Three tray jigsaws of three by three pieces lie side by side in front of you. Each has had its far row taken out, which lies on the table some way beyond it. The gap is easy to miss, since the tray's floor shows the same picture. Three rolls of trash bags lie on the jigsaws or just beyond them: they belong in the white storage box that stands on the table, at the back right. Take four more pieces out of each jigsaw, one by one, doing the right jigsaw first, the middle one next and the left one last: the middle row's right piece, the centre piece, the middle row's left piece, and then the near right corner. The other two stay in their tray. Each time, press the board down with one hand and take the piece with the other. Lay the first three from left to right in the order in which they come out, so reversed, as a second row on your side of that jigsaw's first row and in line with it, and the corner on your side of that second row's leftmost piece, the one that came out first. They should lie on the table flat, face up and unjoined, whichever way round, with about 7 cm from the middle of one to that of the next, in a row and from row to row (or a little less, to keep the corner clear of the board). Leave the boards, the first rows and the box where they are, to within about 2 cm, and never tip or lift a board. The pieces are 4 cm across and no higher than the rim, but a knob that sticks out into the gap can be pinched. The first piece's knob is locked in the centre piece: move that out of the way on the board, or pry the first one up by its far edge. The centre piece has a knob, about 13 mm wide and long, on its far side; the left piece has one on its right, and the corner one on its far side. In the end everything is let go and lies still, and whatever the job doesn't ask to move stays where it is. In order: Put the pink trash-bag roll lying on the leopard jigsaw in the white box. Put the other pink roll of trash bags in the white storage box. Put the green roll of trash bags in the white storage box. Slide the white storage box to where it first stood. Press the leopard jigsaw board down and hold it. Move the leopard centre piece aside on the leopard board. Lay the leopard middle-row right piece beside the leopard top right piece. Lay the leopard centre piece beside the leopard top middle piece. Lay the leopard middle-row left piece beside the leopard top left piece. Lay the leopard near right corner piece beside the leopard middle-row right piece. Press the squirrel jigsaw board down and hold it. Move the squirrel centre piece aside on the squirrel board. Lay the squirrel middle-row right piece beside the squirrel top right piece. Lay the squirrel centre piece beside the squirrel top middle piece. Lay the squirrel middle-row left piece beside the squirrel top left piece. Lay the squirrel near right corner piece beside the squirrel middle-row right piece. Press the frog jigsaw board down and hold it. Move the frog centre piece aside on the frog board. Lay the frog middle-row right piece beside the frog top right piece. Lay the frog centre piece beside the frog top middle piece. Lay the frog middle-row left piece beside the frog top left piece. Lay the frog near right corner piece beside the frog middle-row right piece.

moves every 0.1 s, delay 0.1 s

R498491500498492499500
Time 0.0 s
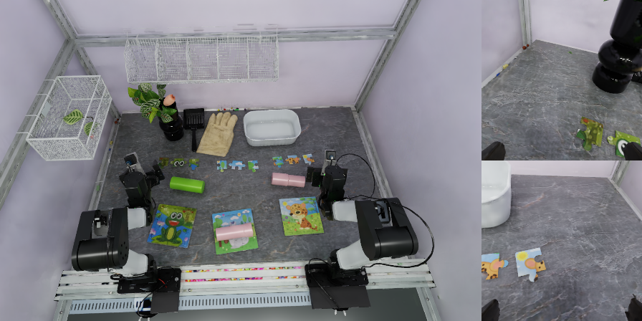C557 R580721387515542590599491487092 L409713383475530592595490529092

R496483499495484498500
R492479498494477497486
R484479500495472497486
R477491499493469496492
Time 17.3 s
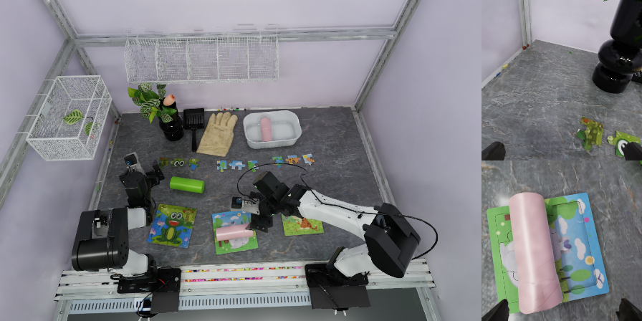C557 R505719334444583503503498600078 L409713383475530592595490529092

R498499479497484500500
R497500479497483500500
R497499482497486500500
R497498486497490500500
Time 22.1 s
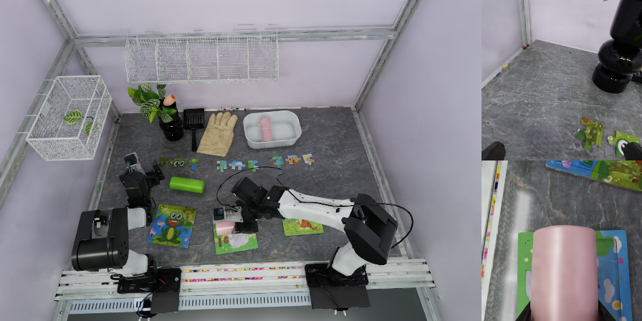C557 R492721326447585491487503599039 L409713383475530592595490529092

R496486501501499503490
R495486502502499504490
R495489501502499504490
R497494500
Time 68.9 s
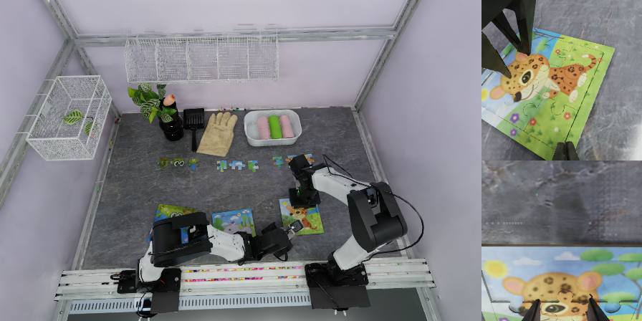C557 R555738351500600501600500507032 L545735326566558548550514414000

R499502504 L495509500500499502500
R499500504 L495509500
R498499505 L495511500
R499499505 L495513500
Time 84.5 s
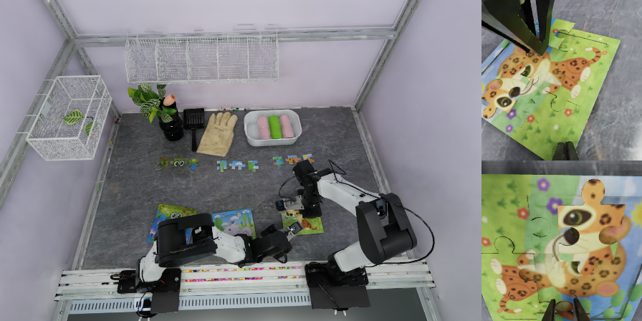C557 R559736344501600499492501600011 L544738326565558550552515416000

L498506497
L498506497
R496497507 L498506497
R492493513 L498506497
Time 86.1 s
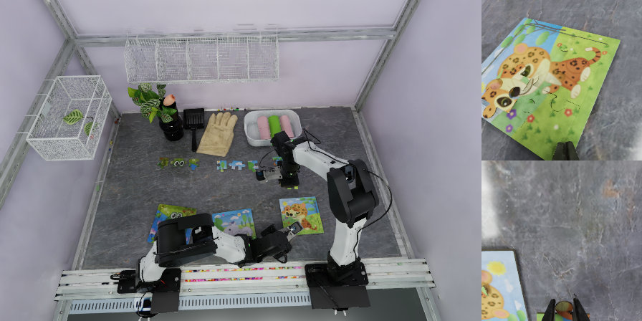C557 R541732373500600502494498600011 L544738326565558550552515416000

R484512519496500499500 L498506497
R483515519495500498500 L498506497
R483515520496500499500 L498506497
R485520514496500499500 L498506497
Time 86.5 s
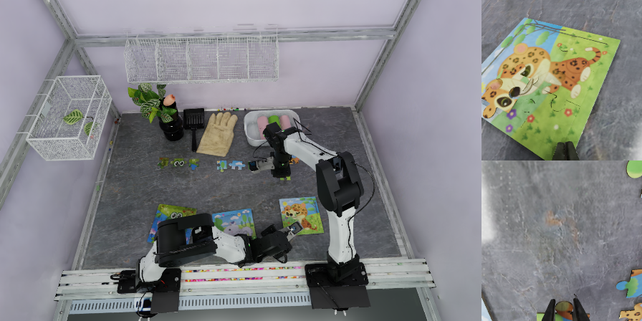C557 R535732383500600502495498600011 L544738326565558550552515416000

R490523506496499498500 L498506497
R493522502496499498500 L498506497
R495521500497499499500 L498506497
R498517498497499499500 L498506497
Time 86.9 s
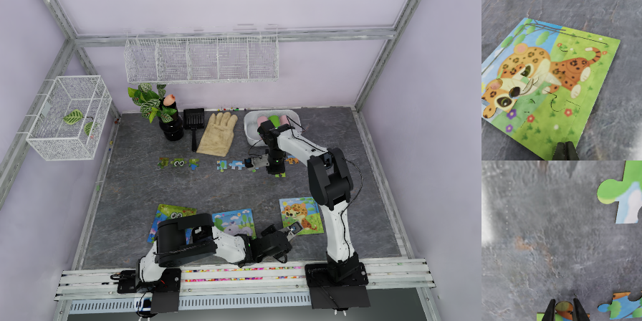C557 R532737387501600500495500600011 L544738326565558550552515416000

R498513498 L498506497
R498509498498500499513 L498506497
R498505498498500499513 L498506497
R498498498498499499509 L498506497
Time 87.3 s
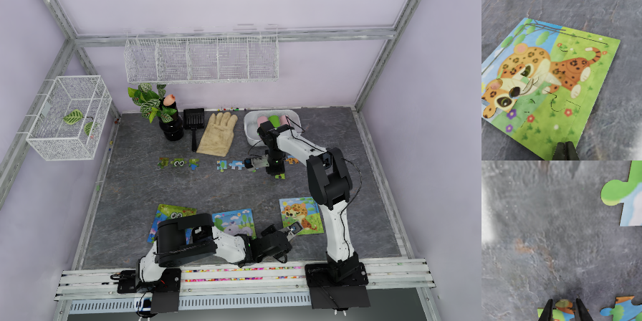C557 R532736387501600500495500600023 L544738326565558550552515416000

R498492498 L498506497
R500488489 L498506497
R502486480498499500500 L498506497
R504489466 L498506497
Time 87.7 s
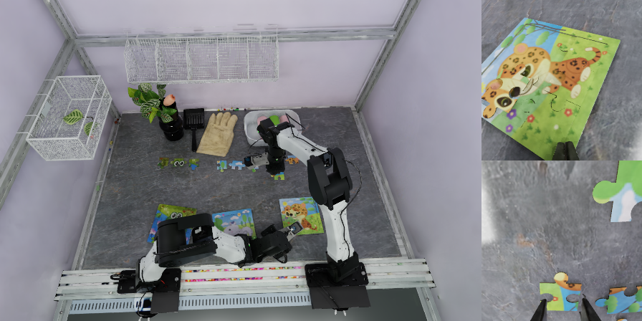C557 R532734387501600500495500600023 L544738326565558550552515416000

R505491456500499501500 L498506497
R504494453 L498505497
R501498467503499502500 L498506497
R500501471504499503500 L498506497
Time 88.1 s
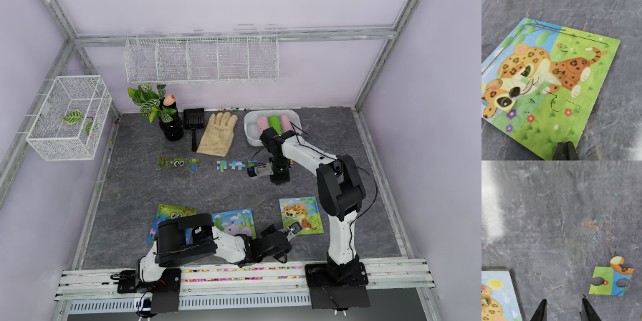C557 R535730371502600498494502600023 L544738326565558550552515416000

R501503469504499503500 L498506497
R503503460503499502500 L498506497
R500501469503499502500 L498506497
R500501473503500503500 L498506497
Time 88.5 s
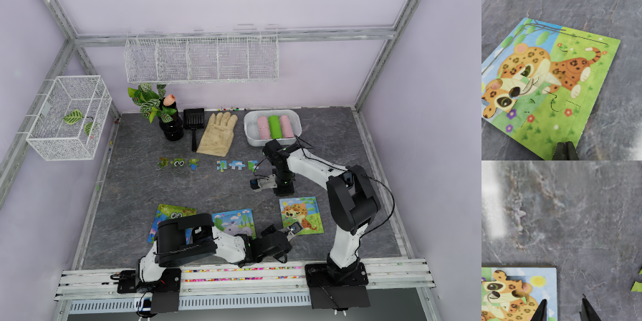C557 R537730361501600499493501600023 L544738326565558550552515416000

R501503474503500502500 L498506497
R502505472 L498506497
R501503476 L498506497
R500506483 L498506497
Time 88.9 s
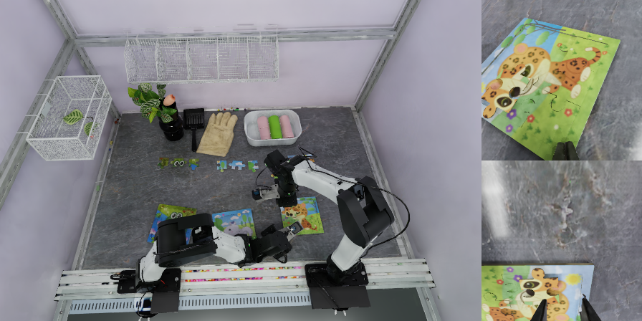C557 R538730351500600501492499600023 L544738326565558550552515416000

R501510486 L498506497
R501512488501500501500 L498506497
R500509492 L498506497
R499508496 L498506497
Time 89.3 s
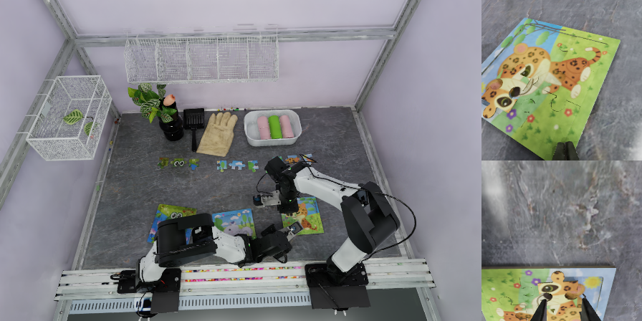C557 R539732347500600501493499600023 L544738326565558550552515416000

R498509499 L498506497
R499512498 L498506497
R499511498 L498506497
R499512498 L498506497
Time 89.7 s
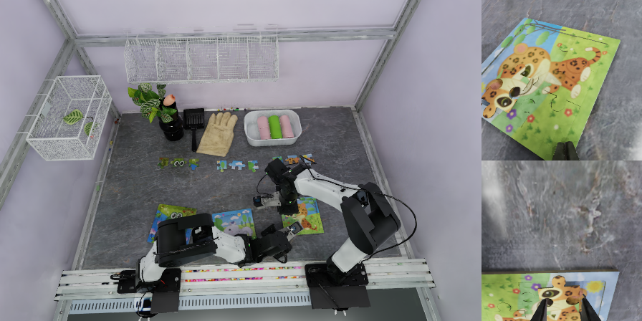C557 R539733347499600503493497600023 L544738326565558550552515416000

R499512498 L498506497
R500511497 L498506497
R500511496 L498506497
R500510496 L498506497
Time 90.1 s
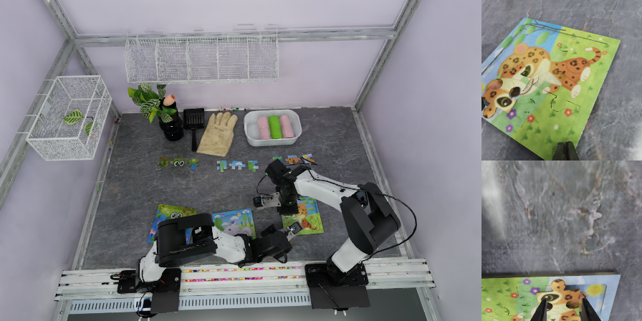C557 R539734347498600503493496600023 L544738326565558550552515416000

R500509496 L498506497
R501509495 L498506497
R501509495 L498506497
R501508496 L498506497
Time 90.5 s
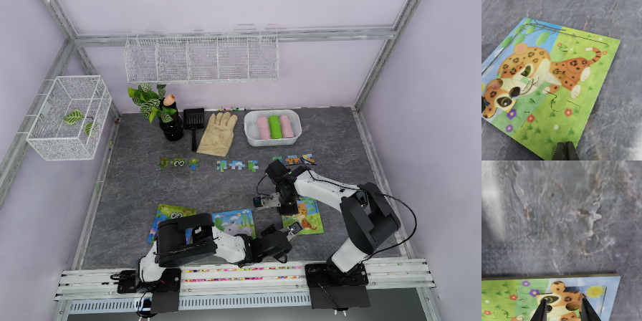C557 R539735347498600504493496600023 L544738326565558550552515416000

R500506498 L498506497
R500503499 L498506497
L498506497
L498505497
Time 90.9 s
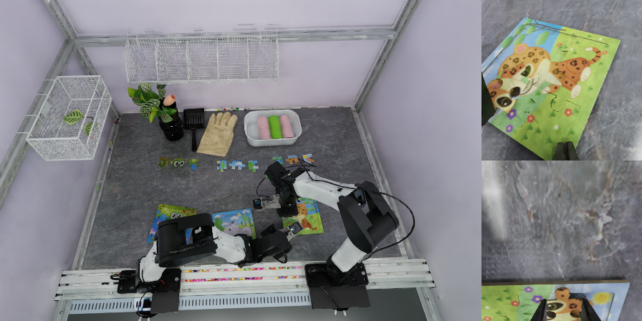C557 R539737347499600503493497600023 L544738326565558550552515416000

L498506497
L498506497
R499500501500499500500 L498506497
R499500503501497501500 L498506497
R500503502499497500500 L498506497
R501506501498497499500 L498506497
R502507500498498498500 L498506497
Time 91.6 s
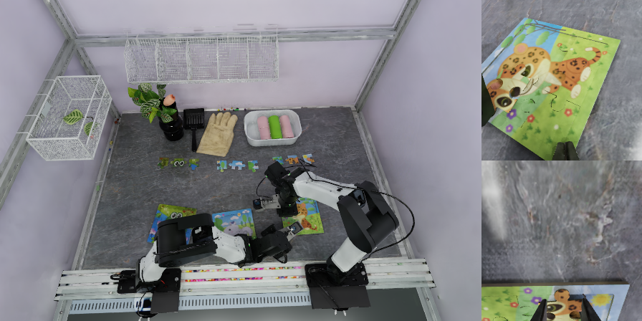C557 R539738347499600502491498600023 L544738326565558550552515416000

R501506501498499499500 L498506497
R501502501 L498506497
R501501502 L498506497
R501502501499499499500 L498506497
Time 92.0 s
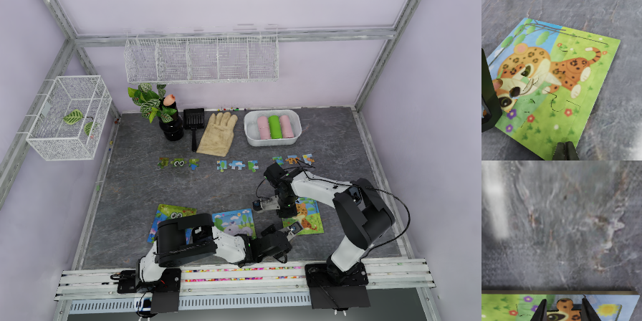C557 R539739346500600500491500600023 L544738326565558550552515416000

R502504500 L498506497
R502505500498499498500 L498506497
R502505500 L498506497
R502504500 L498506497
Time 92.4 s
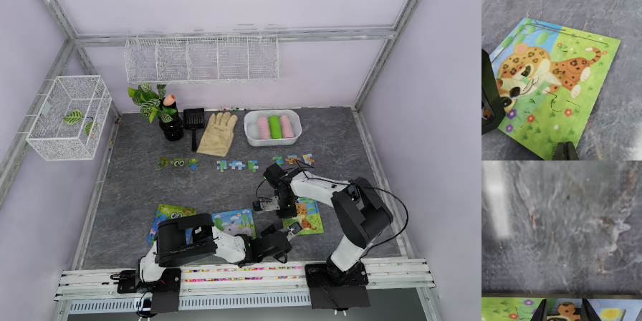C557 R539740346501600499491501600023 L544738326565558550552515416000

R502503500 L498505497
R502503500 L498505497
R502503500 L498506497
R502503500 L498506497
R502504500 L498506497
R502503500498499499485 L498506497
R502503500498499499485 L498506497
R502503498498499499492 L498506497
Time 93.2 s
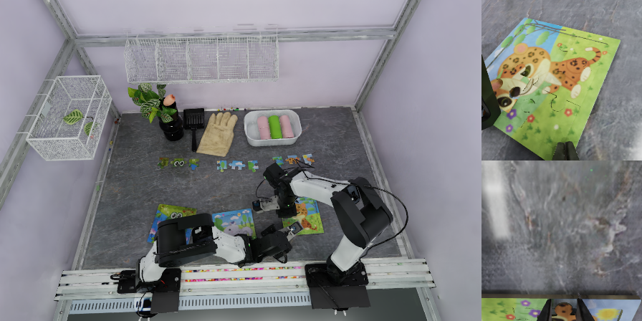C557 R539740346501600500491500600013 L544738326565558550552515416000

R502503497 L498506497
R502503497 L498506497
R503503498 L498505497
R502500498 L498506497
R501497499500500500500 L498506497
R501494499 L498506497
R502490499 L498506497
R502487499 L498506497
R502484499 L498506497
R501484500 L498506497
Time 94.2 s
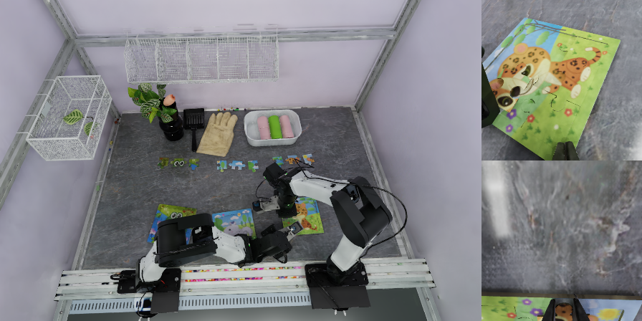C557 R539740346502600498490502599011 L544738326565558550552515416000

R498484503 L498506497
R497485506503500502500 L498506497
R496485507503500503500 L498506497
R496486507503500503500 L498506497
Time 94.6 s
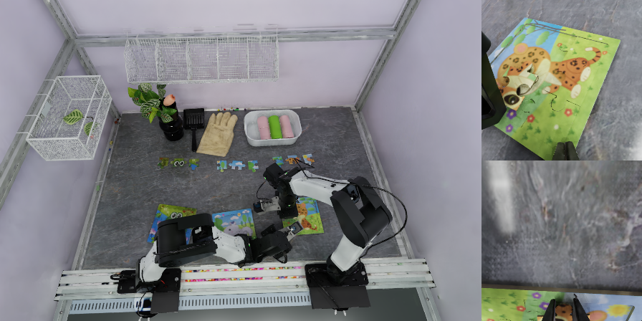C557 R540739345504600496490504599011 L544738326565558550552515416000

R496486506503500503500 L498506497
R497488505503500502500 L498506497
R498491503502500502500 L498506497
R499496502 L498506497
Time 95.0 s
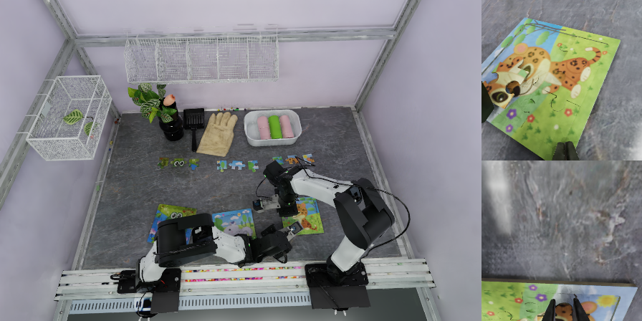C557 R539736346502600499489502599011 L544738326565558550552515416000

L498506497
L498506497
L498506497
L498506497
R502498507 L498506497
R504494514 L498506497
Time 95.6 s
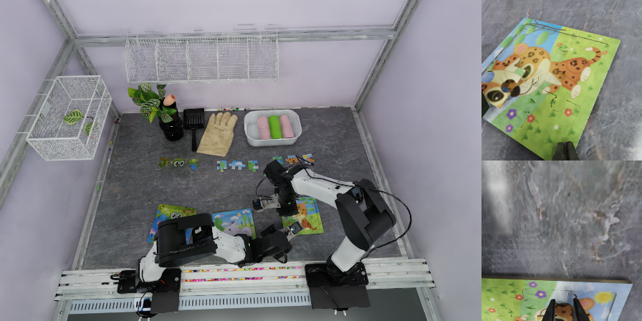C557 R539736346501600499489501599011 L544738326565558550552515416000

R508495527500501500500 L498506497
R511499535 L498506497
R513505533498501498500 L498506497
R514507533497500497500 L498506497
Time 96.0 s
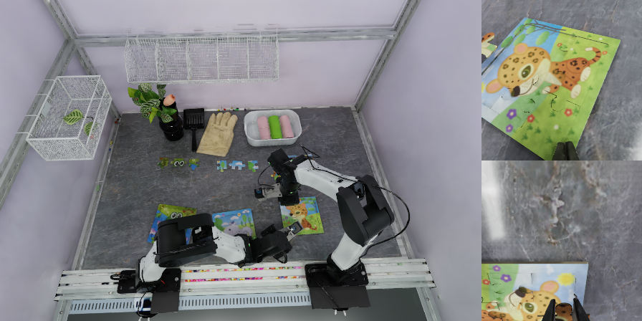C557 R541732358499600502493498600011 L544738326565558550552515416000

R514507533497499498500 L498506497
R513507534497499498500 L498506497
R514508534497499498500 L498506497
R513508533497499498500 L498506497
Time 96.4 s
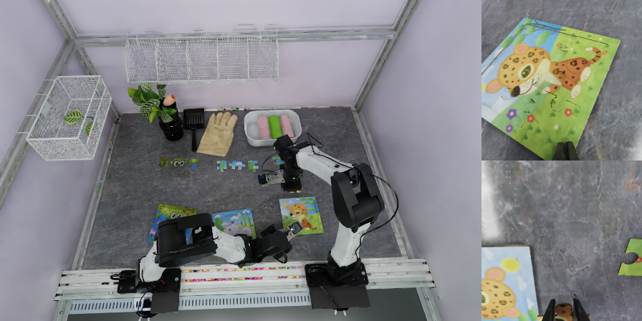C557 R544732369499600502494498600011 L544738326565558550552515416000

R513509531497499498500 L498506497
R514512532496499498500 L498505497
R514516532496499498500 L498506497
R510516521496499498500 L498506497
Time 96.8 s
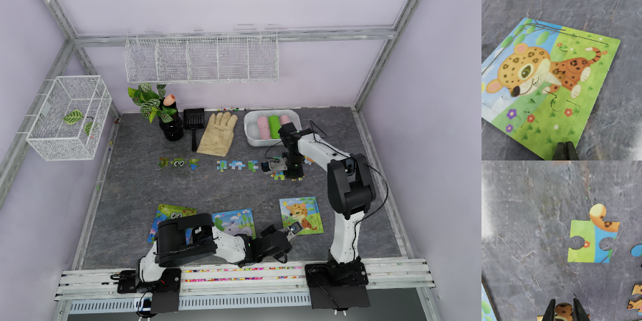C557 R547732383499600503495497600011 L544738326565558550552515416000

R508520512496499498500 L498506497
R506522506495499498500 L498506497
R504522504496499498500 L498506497
R504522501496500498500 L498506497
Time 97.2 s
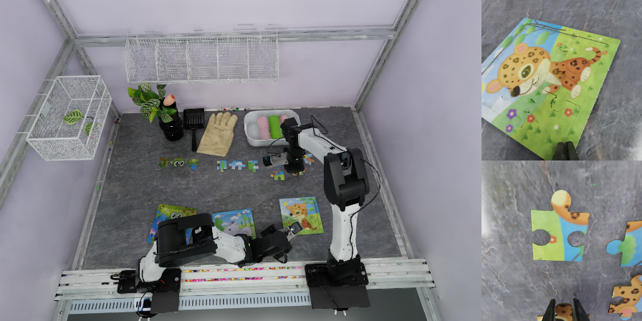C557 R549735389499600501494498600011 L544738326565558550552515416000

R503517498497500498500 L498506497
R502514499 L498506497
R502509499498500499513 L498506497
R502505498498500499513 L498506497
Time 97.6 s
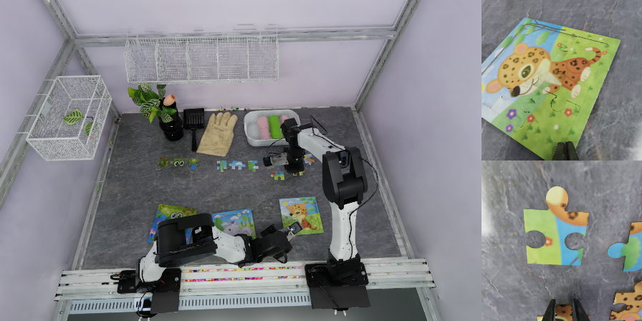C557 R550737389500600500494500600014 L544738326565558550552515416000

R502499498498500499509 L498506497
R502493498 L498506497
R502488492 L498506497
R502485484 L498506497
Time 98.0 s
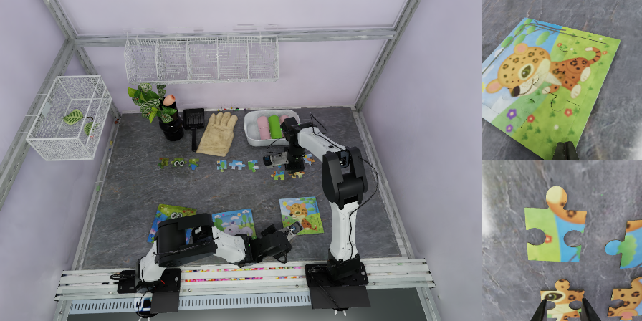C557 R549735389500600500494500600023 L544738326565558550552515416000

R503488469499500499500 L498506497
R503491457500500500500 L498506497
R503496455 L498506497
R499500458502500500500 L498506497
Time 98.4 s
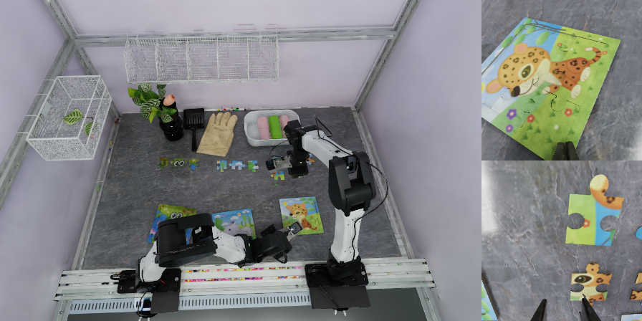C557 R552731380500600498494502600023 L544738326565558550552515416000

R496502460504500501500 L498506497
R497503461504501501500 L498506497
R497502462504501501500 L498506497
R497502463504502501500 L498506497
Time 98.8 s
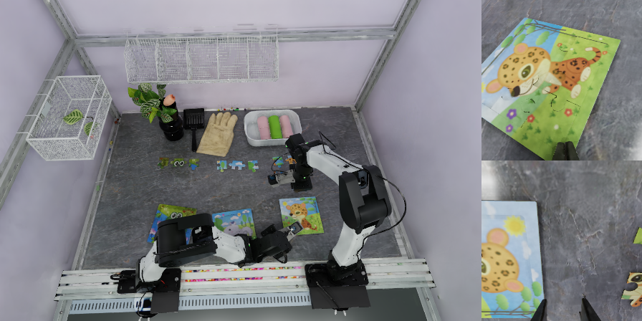C557 R553731366500600500492500600023 L544738326565558550552515416000

R498504463503502501500 L498505497
R499504464503502501500 L498506497
R499505469503502501500 L498506497
R499505473 L498506497
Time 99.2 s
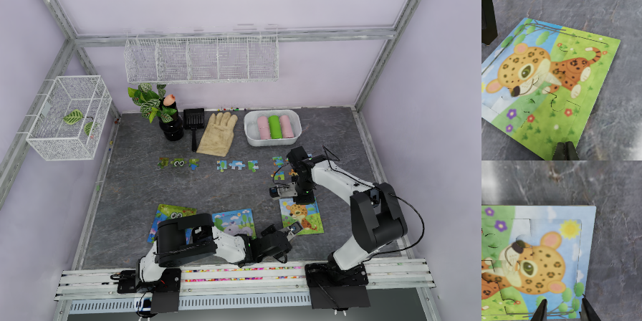C557 R553730354498600503492497600023 L544738326565558550552515416000

R499505481 L498506497
R499509485 L498506497
R500512487 L498505497
R500513487 L498506497
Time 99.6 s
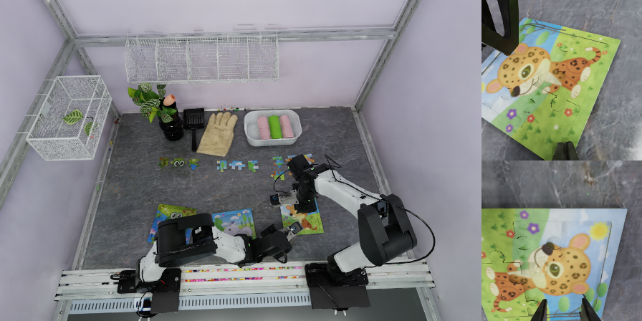C557 R553731348498600504492495600023 L544738326565558550552515416000

R500513491 L498506497
R499512495 L498506497
R499513497 L498506497
R499512498 L498506497
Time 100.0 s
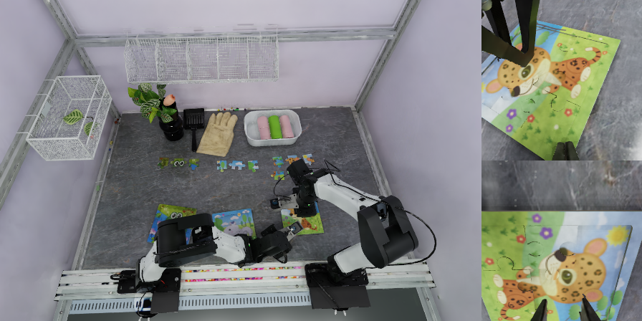C557 R553733345498600504493496600023 L544738326565558550552515416000

R499513497 L498506497
R500514497 L498506497
R500513496 L498506497
R501511495 L498506497
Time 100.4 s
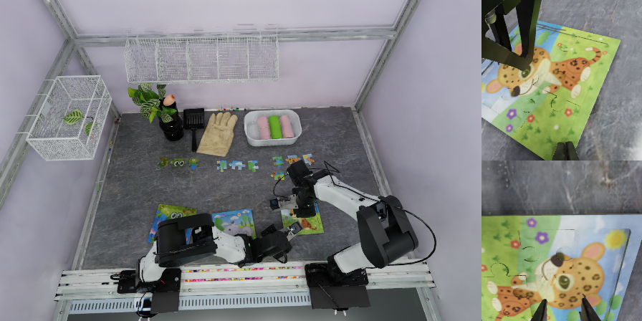C557 R553734346497600506493494600023 L544738326565558550552515416000

R501510495 L498506497
R501510494 L498506497
R501510494 L498506497
R501510494 L498505497
